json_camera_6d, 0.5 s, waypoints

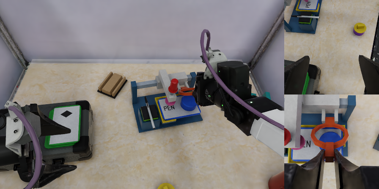R 186 -9 665, -20 -33 92, 98 -15 15, 14. L -171 122 454, 88 -6 47, 34 77 -54, 87. Camera 719, 2 -61 -79
{"right": {"position": [0.186, -0.009, 0.665], "rotation": [-0.093, -0.932, -0.349, 0.976, -0.155, 0.152], "gripper": 0.014}, "left": {"position": [-0.171, 0.122, 0.454], "rotation": [0.329, -0.632, -0.701, 0.335, 0.773, -0.539], "gripper": 0.087}}

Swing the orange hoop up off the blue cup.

{"right": {"position": [0.173, -0.081, 0.681], "rotation": [-0.101, -0.934, -0.341, 0.975, -0.162, 0.154], "gripper": 0.012}, "left": {"position": [-0.171, 0.122, 0.454], "rotation": [0.329, -0.632, -0.702, 0.335, 0.773, -0.539], "gripper": 0.087}}
